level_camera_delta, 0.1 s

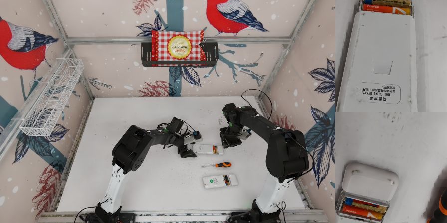R 292 807 449, -9 99 -7, 30 -4 -95, 16. L 141 867 462, 78 63 -7, -2 -8 -100, 79. Camera 885, 0 77 64, 100 0 0

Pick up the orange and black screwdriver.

R498498501500500501500 L503474507506501495501
